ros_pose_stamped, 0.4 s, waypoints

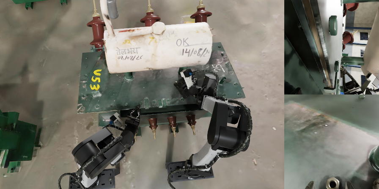R 433 -244 10, 69 54 -48, 56 -82 -11, 36. L 291 -7 9, 90 -38 -21, 20 -9 98, 72. Camera 58 -22 803, 38 -2 -92, -10 -100 -1
right_pose: {position: {x: 0.4326, y: -0.2438, z: 0.0103}, orientation: {x: -0.828, y: -0.227, z: -0.473, w: 0.197}}
right_gripper: {position: 0.0361}
left_pose: {position: {x: 0.2911, y: -0.0072, z: 0.0085}, orientation: {x: 0.651, y: 0.429, z: 0.346, w: 0.523}}
left_gripper: {position: 0.0720}

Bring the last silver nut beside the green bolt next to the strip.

right_pose: {position: {x: 0.4384, y: -0.2425, z: -0.0090}, orientation: {x: -0.864, y: -0.209, z: -0.438, w: 0.136}}
right_gripper: {position: 0.0358}
left_pose: {position: {x: 0.2910, y: -0.0071, z: 0.0085}, orientation: {x: 0.650, y: 0.429, z: 0.345, w: 0.524}}
left_gripper: {position: 0.0717}
